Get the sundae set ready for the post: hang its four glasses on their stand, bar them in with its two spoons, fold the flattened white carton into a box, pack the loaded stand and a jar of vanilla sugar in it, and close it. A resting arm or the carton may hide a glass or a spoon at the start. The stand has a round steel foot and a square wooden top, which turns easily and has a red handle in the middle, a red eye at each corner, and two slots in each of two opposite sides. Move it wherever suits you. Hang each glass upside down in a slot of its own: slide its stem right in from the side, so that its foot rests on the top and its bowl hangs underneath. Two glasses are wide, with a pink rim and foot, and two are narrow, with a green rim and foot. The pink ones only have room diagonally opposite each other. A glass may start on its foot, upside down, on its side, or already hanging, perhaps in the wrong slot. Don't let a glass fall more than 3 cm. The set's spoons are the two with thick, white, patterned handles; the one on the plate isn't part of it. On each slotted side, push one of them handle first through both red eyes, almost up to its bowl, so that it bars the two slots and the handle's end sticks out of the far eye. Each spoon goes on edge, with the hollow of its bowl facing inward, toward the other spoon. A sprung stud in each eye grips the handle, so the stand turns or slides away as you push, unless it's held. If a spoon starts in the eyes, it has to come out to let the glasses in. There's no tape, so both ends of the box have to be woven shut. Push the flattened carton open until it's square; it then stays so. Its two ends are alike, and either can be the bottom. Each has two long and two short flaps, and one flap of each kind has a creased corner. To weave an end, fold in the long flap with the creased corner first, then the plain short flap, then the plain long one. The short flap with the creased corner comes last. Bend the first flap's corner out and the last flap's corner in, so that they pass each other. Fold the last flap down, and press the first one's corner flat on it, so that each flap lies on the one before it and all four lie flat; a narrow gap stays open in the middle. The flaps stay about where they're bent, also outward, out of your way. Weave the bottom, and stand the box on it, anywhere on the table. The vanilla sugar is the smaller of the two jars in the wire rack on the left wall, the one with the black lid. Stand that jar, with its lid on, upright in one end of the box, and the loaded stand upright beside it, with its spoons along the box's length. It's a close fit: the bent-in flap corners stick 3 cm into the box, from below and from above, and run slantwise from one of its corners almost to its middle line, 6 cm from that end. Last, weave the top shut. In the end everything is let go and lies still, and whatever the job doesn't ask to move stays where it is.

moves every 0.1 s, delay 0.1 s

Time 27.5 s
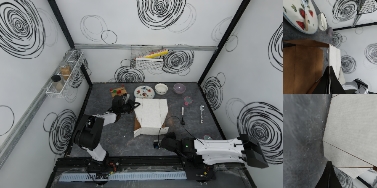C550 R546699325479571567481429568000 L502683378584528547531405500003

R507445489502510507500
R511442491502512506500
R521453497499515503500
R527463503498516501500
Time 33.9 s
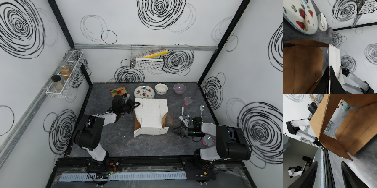C550 R556693330401513509515586549057 L502683378584528547531405500003

hold
R495504503
R489506505502499499500
R483506507503499499500
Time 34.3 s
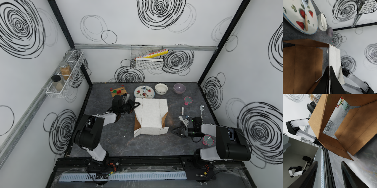C550 R554695328401512507514587548057 L502683378584528547531405500003

R481502515504500499500
R481499521504503498500
R481497523505504498500
R487494522506506498500
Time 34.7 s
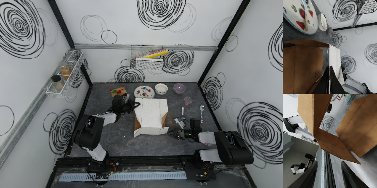C550 R548698326401513501512588546057 L502683378584528547531405500003

R494491522508507499500
R499491520503508500500
R500494515495507500500
R500497513488507500500
